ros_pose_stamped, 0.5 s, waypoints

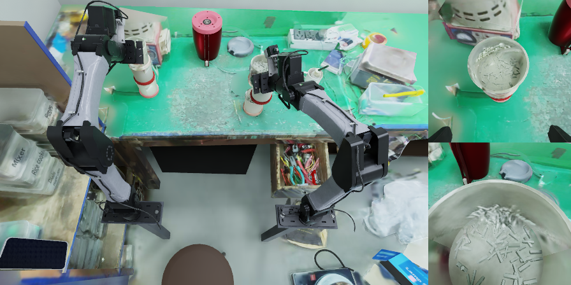R 457 -153 220, 78 25 -58, 31 -95 1, 92. L 464 327 307, 70 3 -71, 3 -100 -1, 92. Camera -166 27 892, 46 0 -89, 2 -100 1
right_pose: {position: {x: 0.4569, y: -0.1527, z: 0.2197}, orientation: {x: -0.878, y: -0.142, z: -0.453, w: 0.068}}
right_gripper: {position: 0.0917}
left_pose: {position: {x: 0.4640, y: 0.3268, z: 0.3065}, orientation: {x: -0.925, y: -0.012, z: -0.380, w: 0.009}}
left_gripper: {position: 0.0916}

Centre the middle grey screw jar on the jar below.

right_pose: {position: {x: 0.3760, y: -0.1775, z: 0.2865}, orientation: {x: -0.869, y: -0.144, z: -0.467, w: 0.077}}
right_gripper: {position: 0.0920}
left_pose: {position: {x: 0.4639, y: 0.3268, z: 0.3066}, orientation: {x: -0.925, y: -0.012, z: -0.380, w: 0.009}}
left_gripper: {position: 0.0920}
